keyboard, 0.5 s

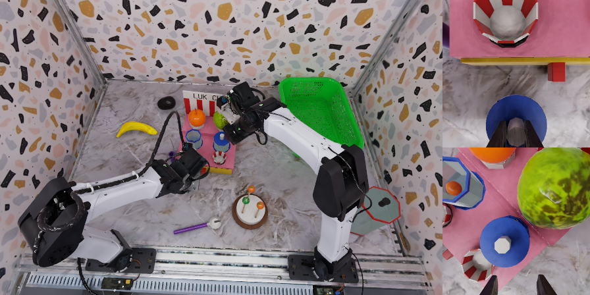R 48 704 486, -29 90 32, 77 3 63, 34. L -99 784 357, 6 89 44, 99 -1 -12, 16. Camera 843, 2 85 53, 100 -2 0

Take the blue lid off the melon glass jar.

R> a20 r1 w2 L> a2 f15 s6 k1 j1 x7
